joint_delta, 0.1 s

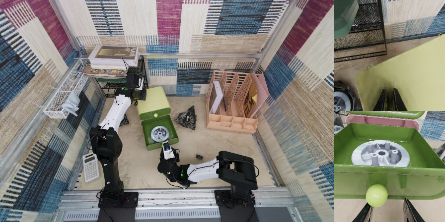R joints 76 107 47 24 58 26, 241 50 97, 93 21 -31, 24 -97 7, 43. L joints -10 116 116 -44 -1 0, 547 204 240, 69 -12 -71, -18 -98 -1, 10. Camera -99 53 884, 62 -1 -79, -2 -100 0

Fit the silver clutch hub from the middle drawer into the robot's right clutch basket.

R507393601123397583506 L500500500500500500499
